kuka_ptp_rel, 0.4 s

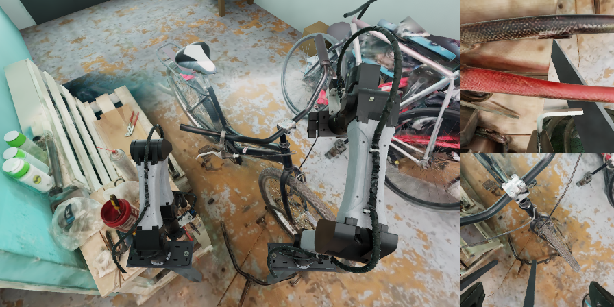R joints -12 78 99 -83 -6 -10, 283 -271 564, 47 0 -89, 0 -100 0, 93. L joints 2 150 21 32 -4 48, 112 246 42, -12 7 -99, -72 -69 4, 4. Camera -139 -25 1111, 53 3 -85, 2 -100 -3

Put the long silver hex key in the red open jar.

R: GRIP(93.2)
L: PTP_REL {A1 4.95, A2 -28.40, A3 -8.37, A4 -14.76, A5 2.37, A6 2.89}
L: GRIP(0.0)
